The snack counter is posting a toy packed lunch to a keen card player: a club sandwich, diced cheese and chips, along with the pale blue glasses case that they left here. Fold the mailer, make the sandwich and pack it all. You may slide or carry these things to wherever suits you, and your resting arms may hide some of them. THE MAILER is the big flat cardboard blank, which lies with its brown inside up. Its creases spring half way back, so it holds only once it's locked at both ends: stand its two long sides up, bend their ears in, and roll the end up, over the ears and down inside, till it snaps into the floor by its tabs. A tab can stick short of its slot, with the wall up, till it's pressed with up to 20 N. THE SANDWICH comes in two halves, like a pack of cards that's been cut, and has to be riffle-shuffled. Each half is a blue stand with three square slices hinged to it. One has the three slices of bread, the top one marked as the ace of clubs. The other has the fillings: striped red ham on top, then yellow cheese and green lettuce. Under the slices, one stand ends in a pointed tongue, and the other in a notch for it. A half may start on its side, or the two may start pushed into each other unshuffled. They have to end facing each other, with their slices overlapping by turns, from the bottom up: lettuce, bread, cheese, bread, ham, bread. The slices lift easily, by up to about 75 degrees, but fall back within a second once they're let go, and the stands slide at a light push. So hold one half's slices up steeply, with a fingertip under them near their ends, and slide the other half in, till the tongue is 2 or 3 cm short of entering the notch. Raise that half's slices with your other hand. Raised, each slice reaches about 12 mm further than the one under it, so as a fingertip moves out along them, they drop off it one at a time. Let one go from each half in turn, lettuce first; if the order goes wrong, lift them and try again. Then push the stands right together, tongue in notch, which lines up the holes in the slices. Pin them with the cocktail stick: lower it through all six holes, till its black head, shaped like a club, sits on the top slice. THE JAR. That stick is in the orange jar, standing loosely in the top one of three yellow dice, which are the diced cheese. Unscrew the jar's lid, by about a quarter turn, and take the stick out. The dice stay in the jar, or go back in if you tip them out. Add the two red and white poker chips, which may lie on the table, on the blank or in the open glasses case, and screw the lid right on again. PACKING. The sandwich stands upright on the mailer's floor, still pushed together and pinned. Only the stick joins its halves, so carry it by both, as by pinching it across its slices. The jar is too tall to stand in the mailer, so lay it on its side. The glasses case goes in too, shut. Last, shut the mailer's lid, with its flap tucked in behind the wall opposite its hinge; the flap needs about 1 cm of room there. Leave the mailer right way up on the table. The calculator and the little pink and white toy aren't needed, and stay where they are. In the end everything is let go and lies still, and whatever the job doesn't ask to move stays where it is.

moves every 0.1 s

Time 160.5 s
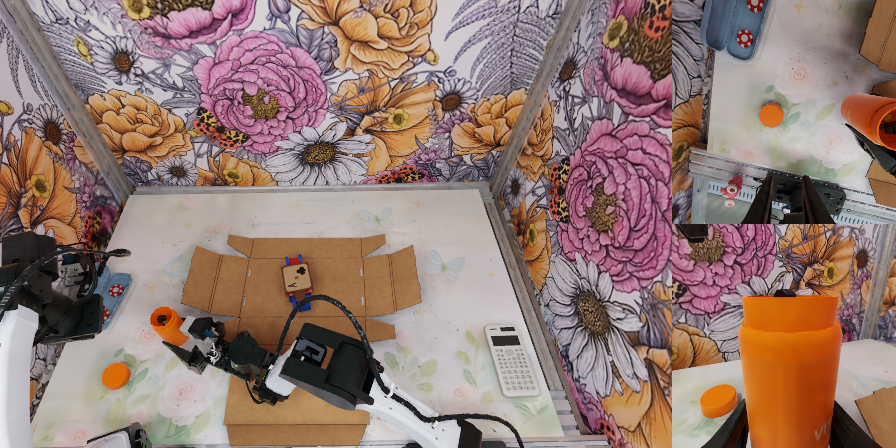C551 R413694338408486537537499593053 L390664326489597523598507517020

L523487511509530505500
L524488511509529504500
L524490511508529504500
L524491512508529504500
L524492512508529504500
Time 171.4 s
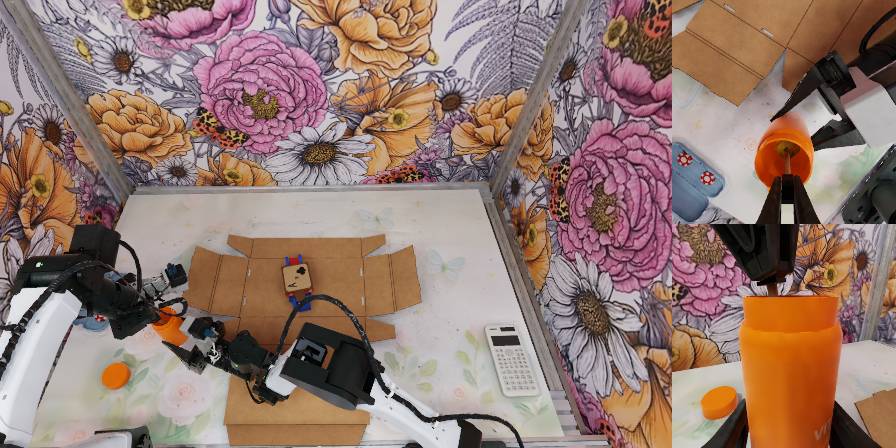C551 R414693338408485537537499593053 L414671335519595524552511415007

R499503500 L502471492518500500500
R499503500 L502470491519500500500
R499503499 L500472492518500501500
R499503499 L498474495517499502500
R499503500 L509483510510495501500
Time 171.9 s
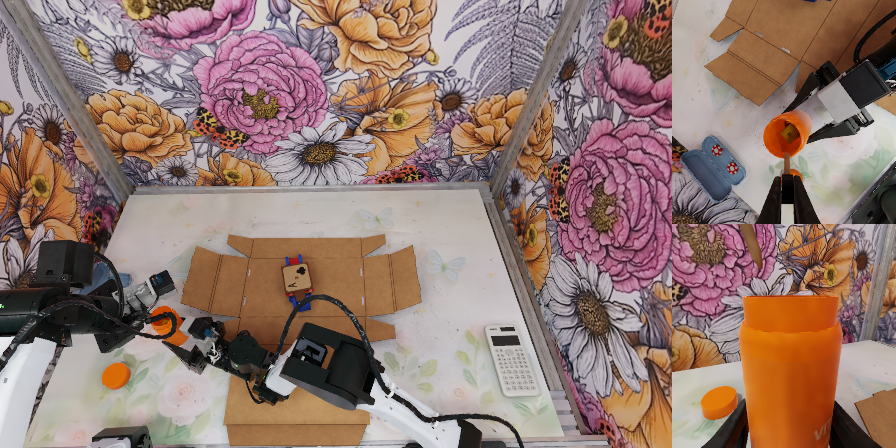C551 R414693338408485537537499593053 L414661331516589542552529419007

R500503500 L520489524504490499500
R500503500 L519493525503491498500
R500503500 L521497530500487496500
R500503500 L522501531497484495500
R500503500 L532499533496485494500
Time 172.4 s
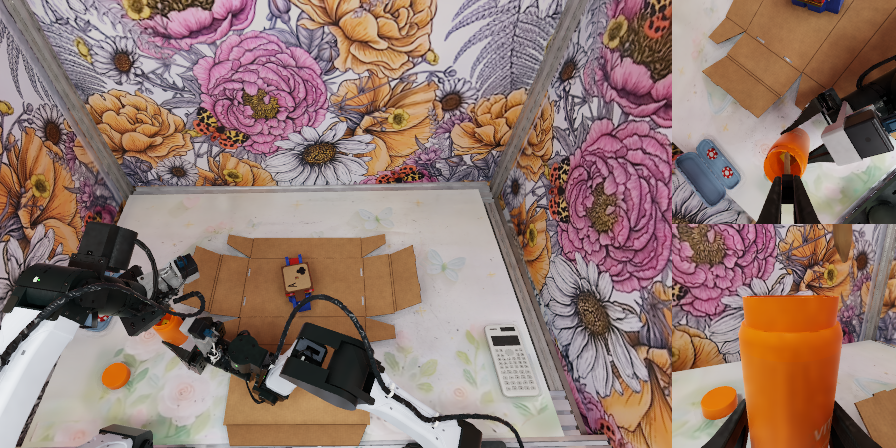C551 R413693338408485537537499593053 L423662338513592537558523422007

R499503500 L536500535494484493500
R499503500 L535502534493482492500
R499503500 L535502532493483492500
R499503499 L534502530494483493500
R500503500 L534502530494484493500
